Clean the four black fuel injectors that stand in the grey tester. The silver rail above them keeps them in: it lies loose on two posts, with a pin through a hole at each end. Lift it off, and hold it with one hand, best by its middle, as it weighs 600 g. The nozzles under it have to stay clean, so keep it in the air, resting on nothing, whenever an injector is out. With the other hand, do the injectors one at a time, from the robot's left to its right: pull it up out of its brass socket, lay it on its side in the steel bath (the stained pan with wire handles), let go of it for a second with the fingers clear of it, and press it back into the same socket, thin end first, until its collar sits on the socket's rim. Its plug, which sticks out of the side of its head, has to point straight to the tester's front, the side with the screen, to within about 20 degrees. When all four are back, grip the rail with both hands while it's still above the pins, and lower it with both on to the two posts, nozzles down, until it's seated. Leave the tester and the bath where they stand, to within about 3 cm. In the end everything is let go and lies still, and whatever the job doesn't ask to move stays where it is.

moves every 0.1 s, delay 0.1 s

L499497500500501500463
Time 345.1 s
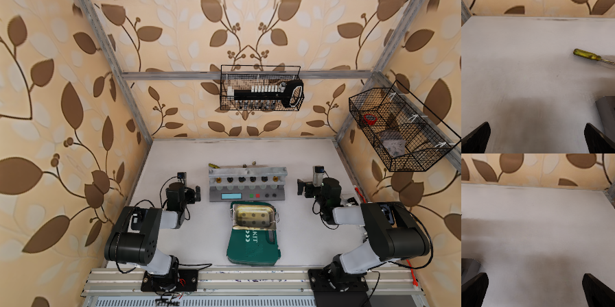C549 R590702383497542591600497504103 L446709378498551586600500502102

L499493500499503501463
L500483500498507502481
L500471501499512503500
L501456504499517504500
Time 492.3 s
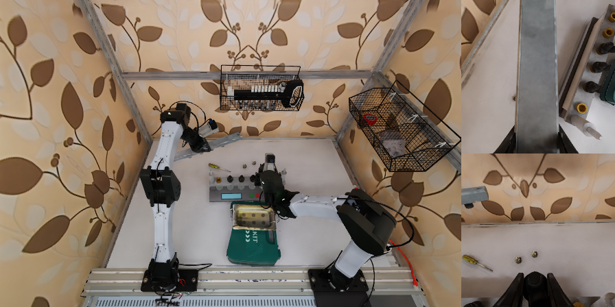C549 R535681386499527596600500501026 L474670405552582522541498409037

R504496497
R503490498
R503488499
R503488499
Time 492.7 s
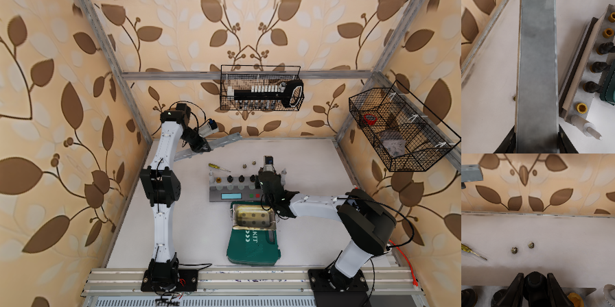C549 R536683385499530595600497502026 L474670405552582522541498409037

R503487500
R502489500
R502493500
R501498501
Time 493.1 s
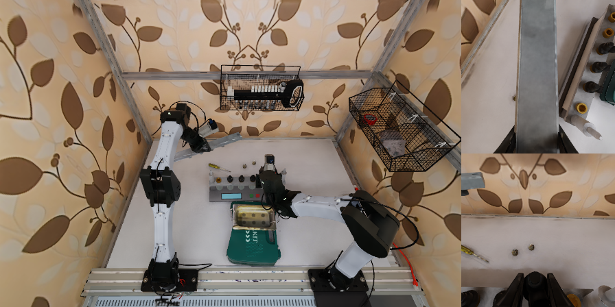C549 R536680385499529596600499502026 L474670405552582522541498409037

R501500500
hold
R500501497497501500490
R497502494494501500490
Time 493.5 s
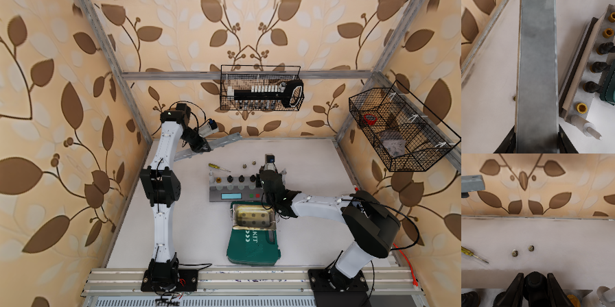C549 R536680385499529596600498501026 L474670405552582522541498409037

R495504486487500500490
R494506479482501501490
R492511471476501502490
R491517466472500501490
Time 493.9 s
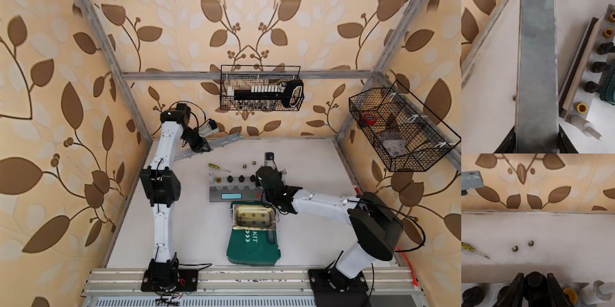C549 R534677382500539592600499500026 L474670405552582522541498409037

R493525463468500500490
R496529461466501499490
R497530459465501499490
R496533458464501498490
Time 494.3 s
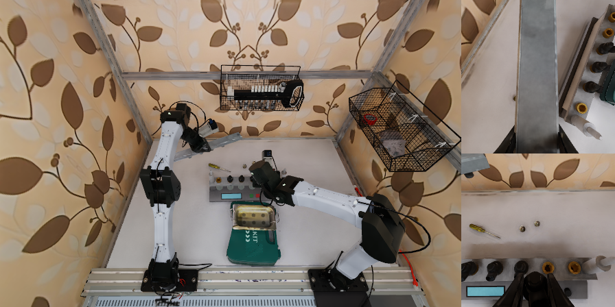C549 R531675375499560580600503499026 L474670405552582522541498409037

R496538457463501497490
R496540455463501496490
R498537454463501496490
R498533455463501496490
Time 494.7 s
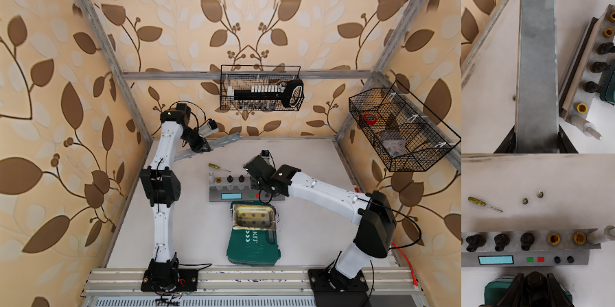C549 R529680366498580560600504498026 L474670405552582522541498409037

R498530455463501497490
R498529455463502497490
R499528454463502496490
R499527454463502496490
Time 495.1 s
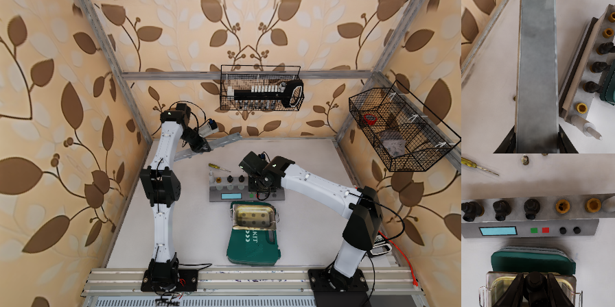C549 R525683357497594535600504498026 L474670405552582522541498409037

R499525453463502496490
R500523453463502496490
R501521455464502496490
R502519458467503496490
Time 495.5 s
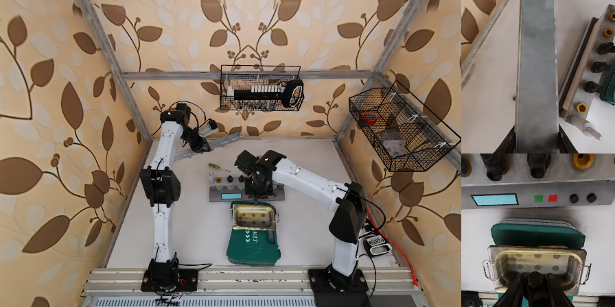C549 R522686349496600508600504497026 L474670405552582522541498409037

R503518461470502496490
R503517466475502496490
R504516471479502495490
R504516475481502495490
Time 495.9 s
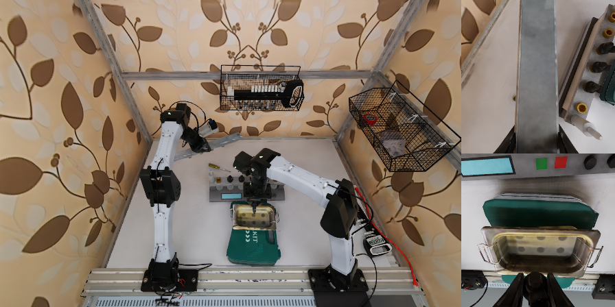C549 R521688342496599490600504496026 L474670405552582522541498409037

R504516478482502495490
R504515481485502495490
R505515483487502495490
R505516484488501495490
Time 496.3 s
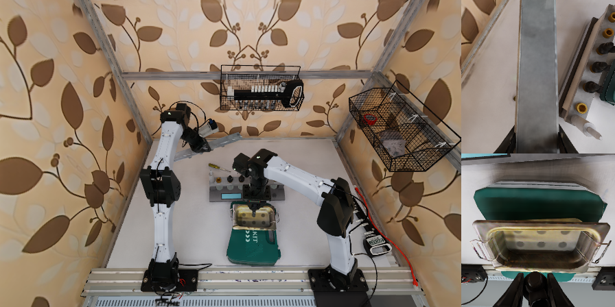C549 R521690340496599484600504495026 L474670405552582522541498409037

R506516485489501495490
R507516486490501495490
R507515486490501494490
R507515486490501494490
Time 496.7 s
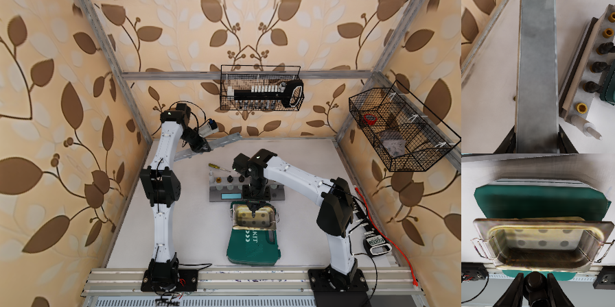C549 R521690340495598483600504495026 L474670405552582522541498409037

R507515487490501494490
R507515487490501494490
R507513488491501495490
R507508490494501496490
R505502494497501498490
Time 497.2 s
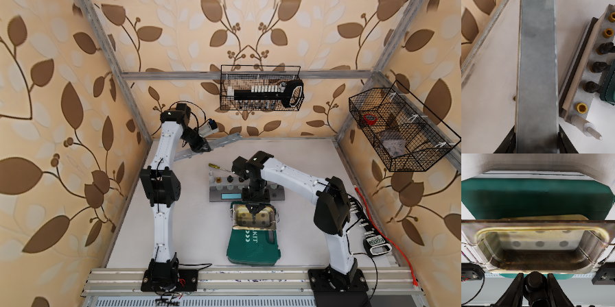C549 R522694337499597476600500495026 L474670405552582522541498409037

R503499497
R501498499
hold
hold
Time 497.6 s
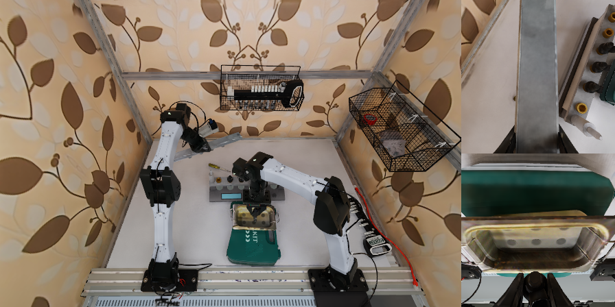C549 R522694336500597474600499494026 L474670405552582522541498409037

hold
R503501502500500500490
R506504504
R510510506499499500490
R511515508499498501490
R505520507500497503490
R499521506501497504490
